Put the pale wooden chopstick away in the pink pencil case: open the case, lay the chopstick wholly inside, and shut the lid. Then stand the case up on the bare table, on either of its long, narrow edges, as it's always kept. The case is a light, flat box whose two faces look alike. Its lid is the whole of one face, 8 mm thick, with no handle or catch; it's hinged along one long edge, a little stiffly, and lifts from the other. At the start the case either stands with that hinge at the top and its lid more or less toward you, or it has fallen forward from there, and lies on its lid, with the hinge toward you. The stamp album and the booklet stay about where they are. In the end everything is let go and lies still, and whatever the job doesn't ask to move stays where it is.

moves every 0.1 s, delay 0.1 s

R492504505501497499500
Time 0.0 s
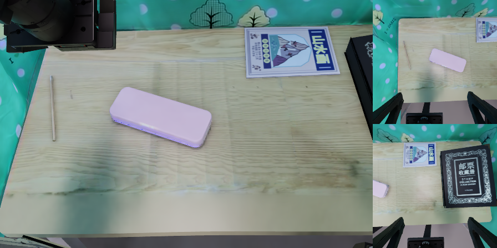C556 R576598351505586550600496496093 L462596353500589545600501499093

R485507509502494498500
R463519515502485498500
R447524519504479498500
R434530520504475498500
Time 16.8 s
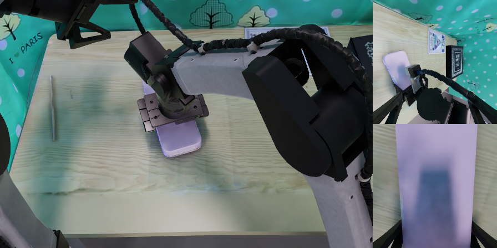C556 R488673370492594534596498529083 L469612384574561529564423500093

R500499501500500500486
R500499501500500500493
R500499501500500500493
R497496500499500502493
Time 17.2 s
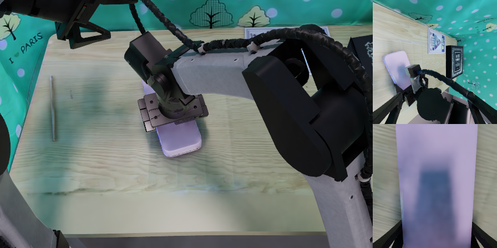C556 R488673370492594534596498529082 L469612384574561529564423499093

R495493499498500504490
R492488499496500512490
R490482500494501520490
R491476501493502529490 L500499501
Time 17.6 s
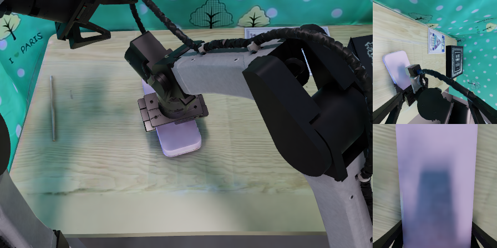C556 R487672371489594533596501528082 L469612384574561529564423499093

R493472500492503535490
R495468501492504538490 L502498503502500497500
R495464502492505540490 L503498505503500495500
R495460503494505541490 L509502506504500489500
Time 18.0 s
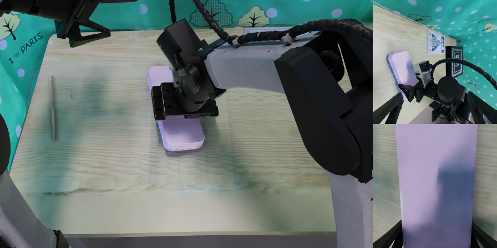C556 R490669371466590526593529521082 L469611384574560530564423498093

R495456504495504541490 L515508505503501484500
R496451505497503542490 L519514504502501480500
R496446507499503543490 L520515506503501478500
R497441507502503544490 L521512506504502477500
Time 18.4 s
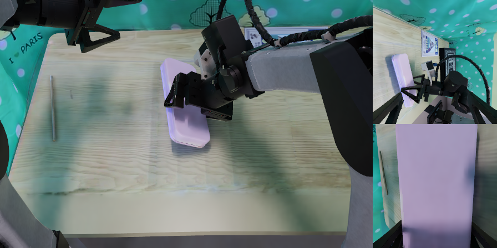C556 R494665371441577523580560507082 L472615385581550532553415498093

R498435508504502544490 L522508506506502476500
R499431508506502544490 L522504505507503476500
R502428507508502544490 L521503503507503476500
R504426505510501542490 L520500501508503478500
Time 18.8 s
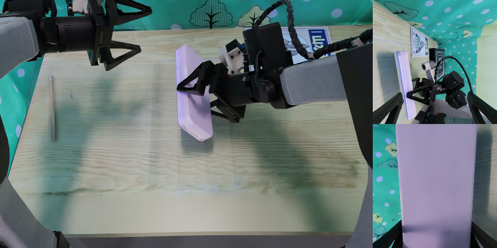C556 R498658373420553528554584496082 L478622386589531533533406498093

R506423503511501541490 L520501499508503478500
R508424500512500539490 L519511497504503480500
R510429496512500537490 L518521495501503480500
R508450494509499527490 L515528494497502485500
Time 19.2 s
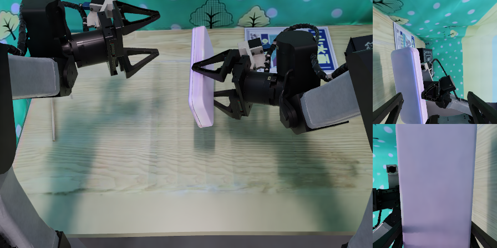C556 R502646374410523537522597492082 L483625385594511532514401495093

R506471494506499518490 L511529494495501490500
R502478494506498511490 L506517495497501495500
R501480495508498507490 L502507497
R500481496508497504490 L501505497
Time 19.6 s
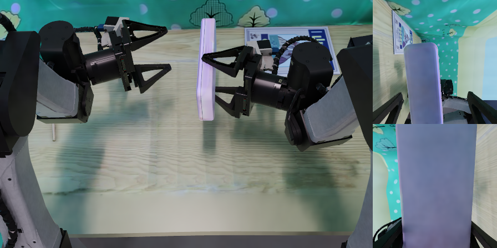C556 R503641374408508540505599491082 L486633384595504530504400500093

R500483496508497503490 L501508497
R500486496507497502490 L501509497
R501486497508498502490 L501510498
R501488497507498502490 L501510498
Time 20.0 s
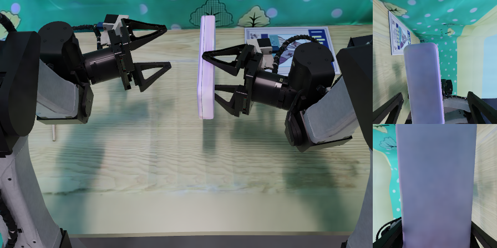C556 R503639373408505539503600493082 L486632384595503530503400498093

R500491498505499501490 L500507499
R500495498503499501490 L500504500
R500498499
hold
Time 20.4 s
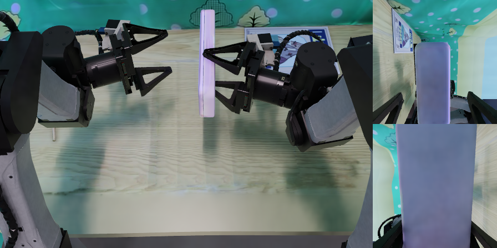C556 R503637373407502538501600498082 L486634383596503529503400500093

hold
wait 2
L503500502500498500500
L507500503
L518500503501497500500
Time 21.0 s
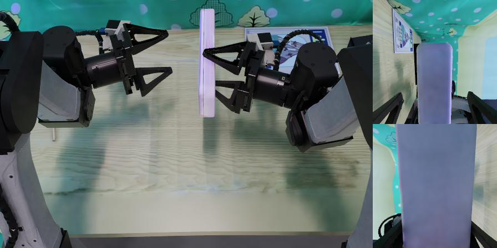C556 R503636373407501537501600499082 L487634383596503529503400501093

L526500503501497500500
L519500504501496500500
L517500504500496500500
L514500505500496500500
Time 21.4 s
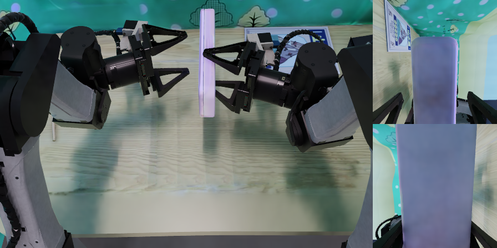C556 R503636373407501537501600499082 L495634382596503529503400500093

L513500504500497500500
L514500503
L512499504
L509499505
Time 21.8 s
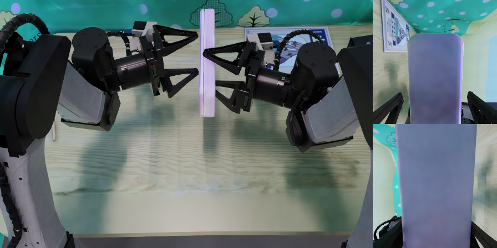C556 R503636373407501537501600499082 L500635382595503530503400500093

L508498505
L508498505
L508497504501499500500
L508497503
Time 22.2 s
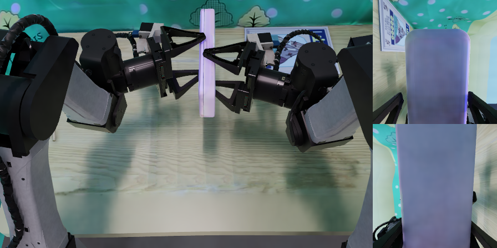C556 R503636373407501537501600499082 L503635382595504530504400501093

L506496504501500500500
L503496505
L501496506
L500496506
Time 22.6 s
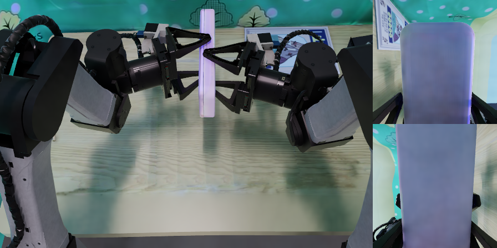C556 R503637373407502537501600498082 L505635381596504529504400501093

L500497505
L500497504
L500499503
hold
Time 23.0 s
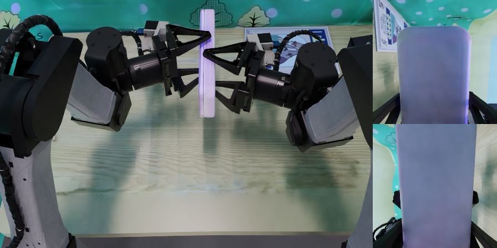C556 R503637373407502537501600498082 L505634382595503530503400500093

hold
hold
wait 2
L500500500501500500493
L500500500501500500493
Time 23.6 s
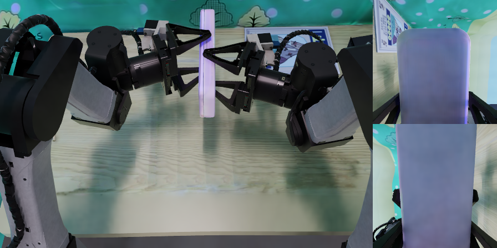C556 R503637373407502537501600498082 L505634383595503530504400500092

L500499500501500500486
L500499499501500500486
L500498499501500500486
L500498499501500500486
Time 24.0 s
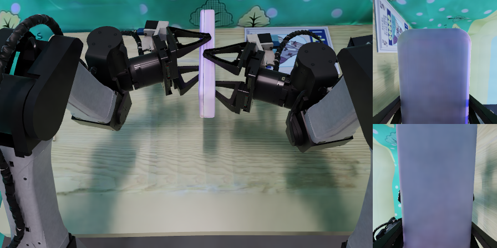C556 R503637373407502537501600498081 L505635383595504530504400500081

L500498499501500500493
L499498500500500500493
R500500500500500499514 L499498500500500500493
R500500500500500499513 L499498500
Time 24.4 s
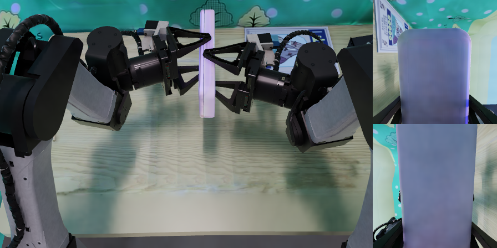C556 R503637373407502537501600498082 L505635383595504530504400500081

R500500500500500499509 L500498500
L500498499
L500497499
R500498500 L500497500
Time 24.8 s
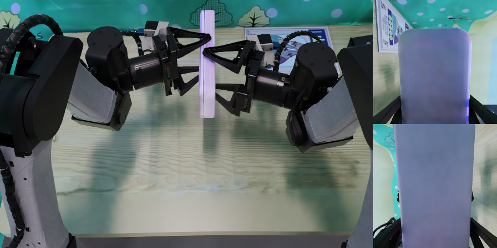C556 R503637373407503537502600497092 L505635383595504530504400501082

R505498497501498500500 L500497499
R510498494501496500500 L500497499
R524508492497495498500 L500502500500500501490
R535519488494494495500 L499506500498500502490
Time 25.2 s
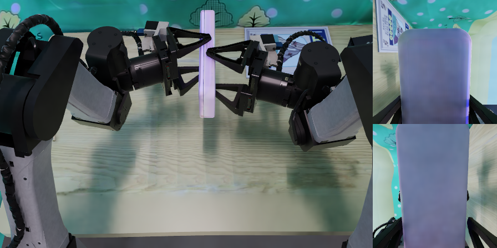C556 R506638373407503537502600497092 L505635383595504530504400501082

R541528474489490488500 L498516497496500509490
R542535460485487482500 L498524494494500516490
R539522450487480475500 L496525486494501528490
R540511446489475469500 L493525480495502538490
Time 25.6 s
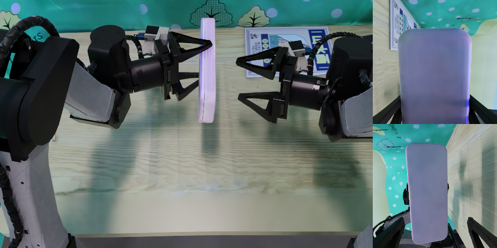C556 R520643370408516535514599491092 L505639382594515530514401506082

R549511454490473462500 L493522480498503544490
R562509459491471455500 L492523481499503547490
R571508461491471451500 L491532481497502548490
R575511460489469447500 L489536481496500548490
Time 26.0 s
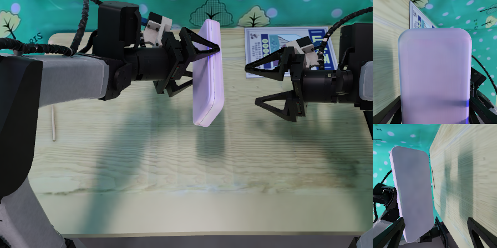C556 R527646371411534529533594492092 L506639380582547532549413501082

R566512457486471453500 L489536483497499547490
R554511456484473462500 L488532486498499545490
R535508456485478475500 L487530489500498545490
R515508461486484488500 L486534491500497545490
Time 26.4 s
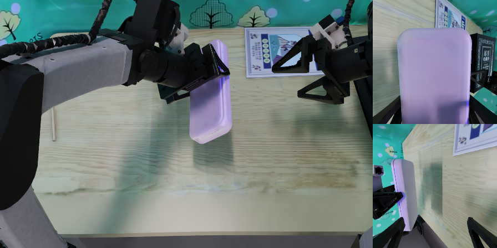C556 R544647371427566519567574499092 L507646375555577532581442500082

R501509468487491496500 L488543490498497546490
R498506480490495499500 L489548489497497546490
R497504488492498501500 L493547490498498541490
R496503491493499501500 L495542492499498535490
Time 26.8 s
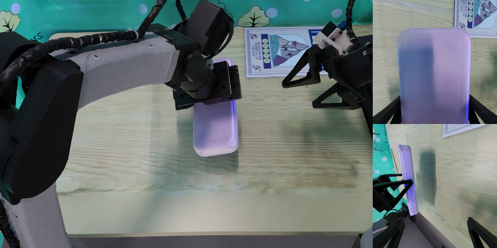C556 R548648365432573508573568501092 L511656372521592532598478497082

R496503493493499502500 L495534495499498523490
R496503493494499502500 L495528498499498514490
R496502495495499502500 L493521499498497508490
R497500497497500501500 L492516500498497506490
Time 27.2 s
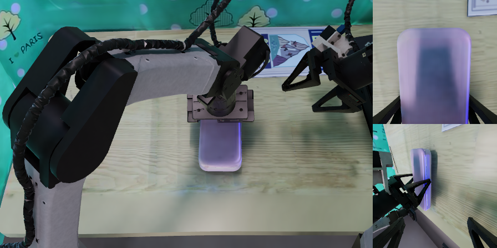C556 R547649363431573505573569499092 L514666369503595532600499495082

R497499499 L493513500498498505490
R498499500 L494510500499498504490
R498499501 L494509500499498504490
L494509499499498504490
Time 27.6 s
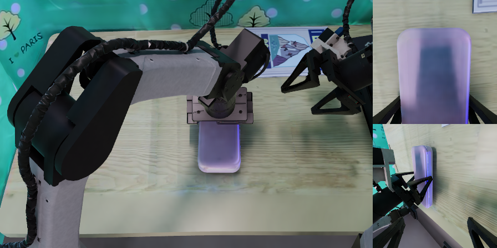C556 R547649363431572503572569498092 L513667369502595532600500495082

L494509499499498504490
L494509499498498504490
L494509498498498504490
L496506498498499503490
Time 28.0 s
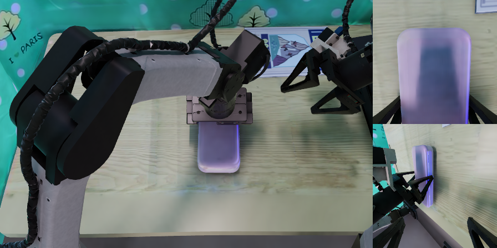C556 R547649363431572503572569498092 L513669370500595532600501496082

L497502499
L498501499
L499501498
L499501498
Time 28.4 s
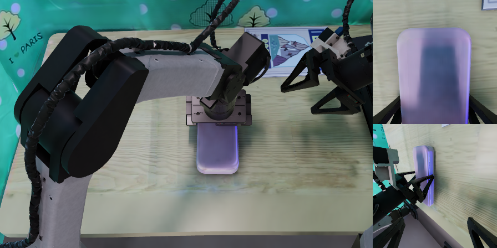C556 R547649363431572503572569497092 L512670370498595531600503496082

L499501498
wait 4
L500500500
L500499501501500500490
L501499502
hold
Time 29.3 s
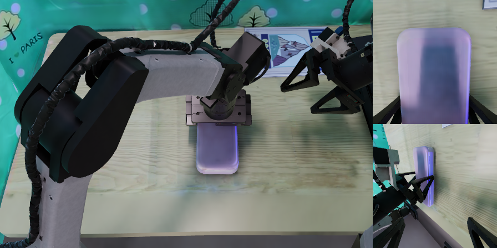C556 R547649363431572503572569497092 L512669369498595531600503496082

L500500501501500500514
L500500502501500500513
L501500502501500499508
L501500502
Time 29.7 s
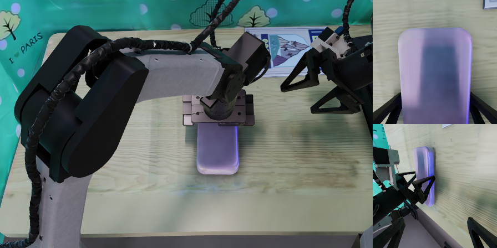C556 R547649363431572504572569498092 L512669369498595531600504497092

hold
hold
L500495501
L500490500
L499479500
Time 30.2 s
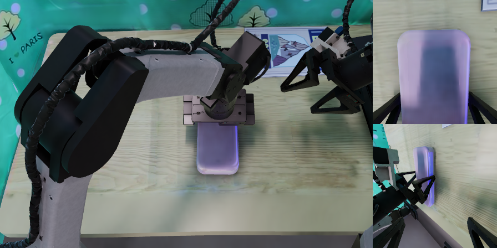C556 R547649363431572504572569498092 L512669370498595531600503497092

L500468500
L494458501499501499500
L488453501
R502501501500501499500 L466460502496500499500
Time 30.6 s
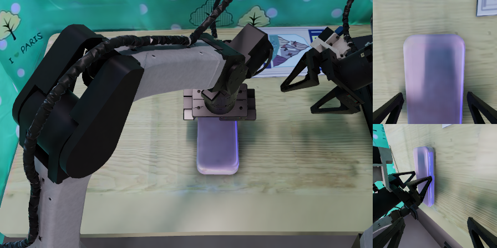C556 R547649363431572504572569498092 L512664370497595530600504497092

R503503502499502497500 L449471502494499498500
R498508504498505488500 L432483503490498498493
R493513505496508479500 L422492501488498498493
R472516500497509463500 L420497498487499498486
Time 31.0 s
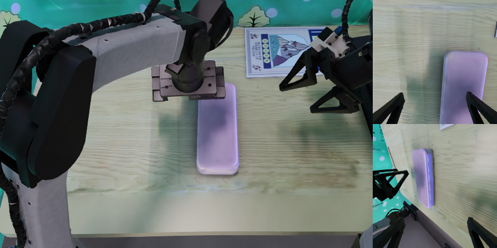C556 R546650364434575503575566495092 L494656375496596527600503504088

R458514497498511452500 L421497496487499497486
R448510495501508447500 L426496496488500496486
R449509496503507447500 L431494496489500495486
R461507504505507456500 L431493499489500495486
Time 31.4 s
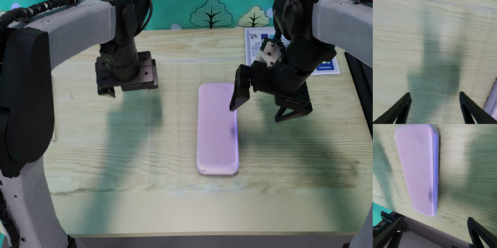C556 R524654358469595496595531498092 L465658379494599514599504513068

R470509506504506464500 L430493503489499495486
R490508505503506477500 L432497504489498495491
R503503506503505486500 L436502499487498495500
R513499506503505492500 L454502495489499495500
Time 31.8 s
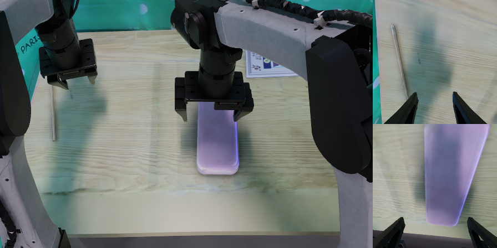C556 R507657358495600498600505502092 L438656384494600506597505522051

R511497508503503494500 L469500495491499495500
R510498508503503495500 L489499493493501495500
R509498508503502496500 L501498494495502495500
R510499507503503496500 L507499494497502495500
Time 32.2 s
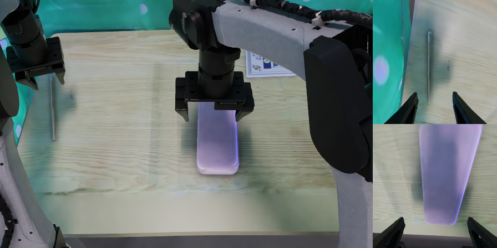C556 R508656359498600499600502500092 L425657384494600499596506526051

R510499507502502496500 L508499494498502496500
R509499506502502496500 L508499496498502496500
R507499505502502497500 L507499496498502496500
R504500503 L505499497499501497500
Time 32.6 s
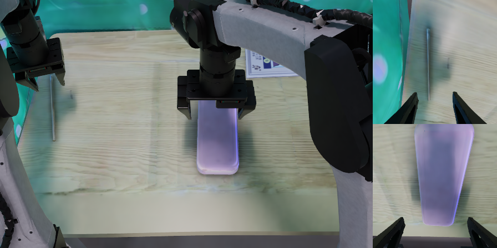C556 R509656360500600500600500499092 L425657383496600497597505525051

R502500501 L504499499
L502499500
hold
hold
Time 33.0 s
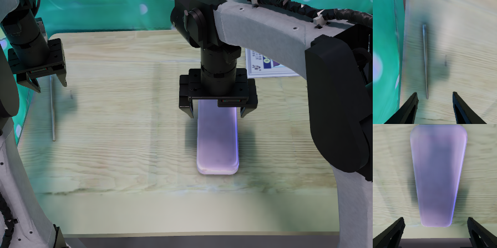C556 R510656360502600501600498498092 L426657383498600497597503525051

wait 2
R501505500 L499503499500501500500
R502510500 L498508498
R504519500499501501500 L497519496500503500500
R505526500 L497527494500503500500
R503524500 L497525494
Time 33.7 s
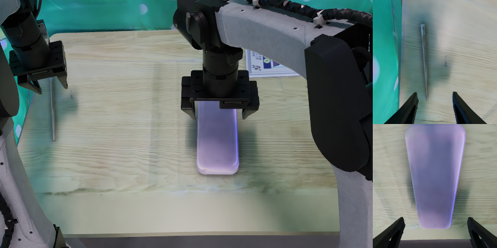C556 R512658360502600501600498497092 L427659382498600496597503522051

R499521501500500501500 L495522499
R496517501 L495519503
R496515501 L496520502
R497513499 L497518500
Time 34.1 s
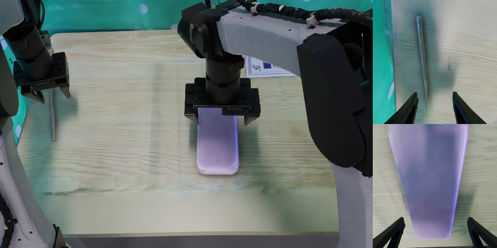C556 R513663361503600500600497496092 L426664381498600497598503521051

R497511498 L497518500
R497510498 L498517500
R497510497 L498517500
R497511496 L499517499
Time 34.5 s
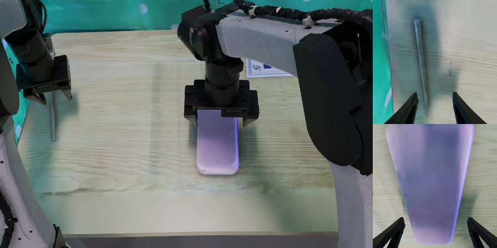C556 R512665361502600501600498496092 L426667382498600498598503520051

R498510496 L499516498
R498508497 L499515498
R498507497 L500513498
R498506496 L500511498
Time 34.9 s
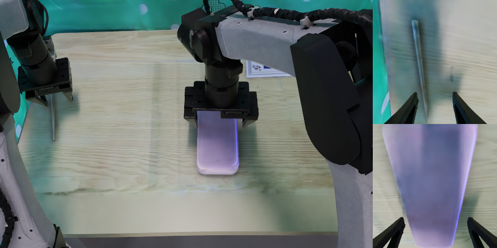C556 R512666361502600501600498496092 L426669383498600498598503520051

R498506496 L500510497
R498506496 L500509496
R499505496 L500509496
R499503498 L500509496
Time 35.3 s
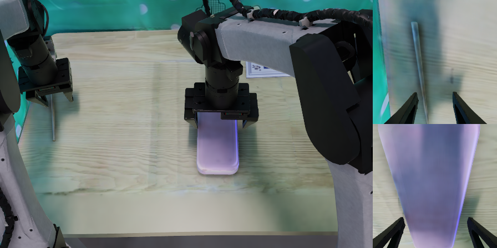C556 R512667361502600501600498496092 L426670383498600498598503520051

R499501499 L500508497
L500505498
L499502499
hold
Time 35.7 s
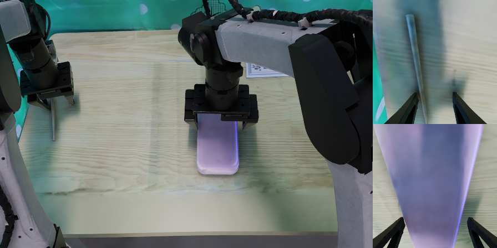C556 R512668361502600500600498496092 L426672382498600497598503520051

hold
L499501499
L499503499
L499503499
L499503499
R500500500500500500495 L500503498499500500495
R500500499500500500495 L500503498499500500495
R500500500500500500491 L500503498499500500491
R500500500500500500491 L500503498499500500491
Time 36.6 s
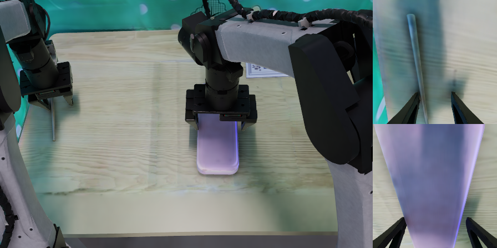C556 R512668361502600500600498496086 L426672382498600497598503520046

R500500499500500500491 L500502498499500500491
R500500500500500500491 L500502498499500500491
R500500500500500500495 L500503498499500500491
R500500500500500500495 L500502499499500500491
